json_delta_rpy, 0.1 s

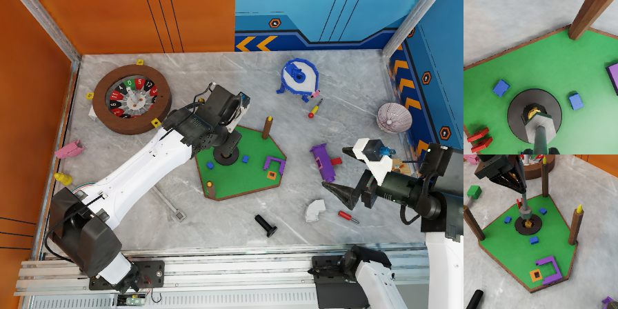R 215 -221 265, 52 71 -48, 80 -61 -3, 93. L 346 19 162, 35 -29 -89, -65 -76 0, 10. Camera 33 21 837, 36 -1 -93, -3 -100 0

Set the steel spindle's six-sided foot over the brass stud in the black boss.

{"right": {"position": {"x": 0.1, "y": -0.3, "z": -0.2}, "rotation": {"roll": 0.0, "pitch": 0.1, "yaw": -0.2}}, "left": {"position": {"x": -1.2, "y": -0.3, "z": -5.1}, "rotation": {"roll": 0.0, "pitch": 0.3, "yaw": 0.0}, "grip": 0.00}}
